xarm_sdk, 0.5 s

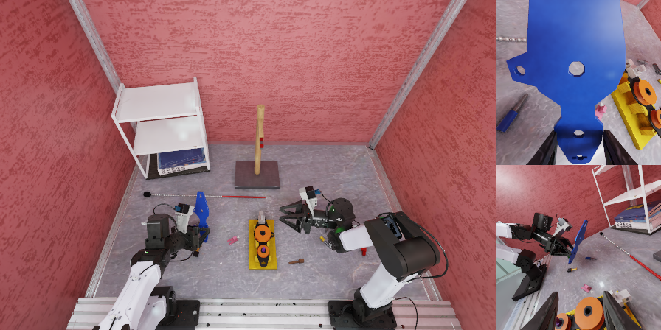R 270 -65 167, 14 99 0, 90 -13 -41, 46. L 240 217 97, 60 -56 -57, -35 -83 45, 45. Camera -116 57 901, 63 0 -77, 1 -100 1
right.set_servo_cartesian([270.2, -64.6, 167.4, -90.6, -65.8, -7.3])
right.set_gripper_position(428)
left.set_servo_cartesian([240.2, 217.4, 97.3, 142.0, -43.7, 5.6])
left.set_gripper_position(414)

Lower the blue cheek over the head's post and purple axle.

right.set_servo_cartesian([270.0, -64.6, 167.2, -90.6, -65.8, -7.3])
right.set_gripper_position(427)
left.set_servo_cartesian([255.7, 134.4, 119.8, 118.8, -56.1, 3.1])
left.set_gripper_position(314)
